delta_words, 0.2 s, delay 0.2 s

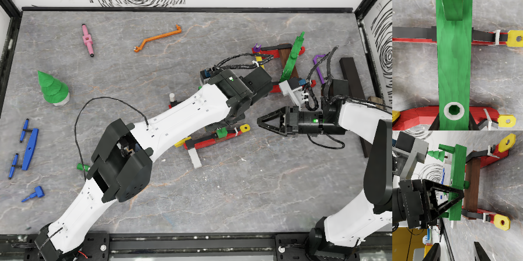R 181 750 312, -95 29 13, 31 93 21, 35. L 65 781 335, -9 97 24, 93 0 36, 22. Camera 853, 2 93 36, 100 -2 0

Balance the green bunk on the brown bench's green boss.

R away 1 tipaway 0 open 1 L left 1 down 1 near 1 tipaway 1 tipright 1 close 11
